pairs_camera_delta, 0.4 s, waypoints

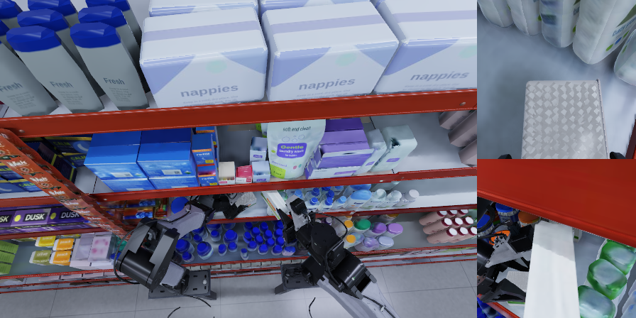R 134 151 773, -51 -54 68, 84 -47 26, 22. L 10 162 976, 66 4 75, 49 74 -47, 62. Camera 980, -2 -51 -86

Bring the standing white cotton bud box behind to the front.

R: position x=+0 y=+0 z=+0 grip=-5 | L: position x=-1 y=-16 z=-30 rotation rx=+8.3 ry=+10.9 rz=-5.5 grip=+1
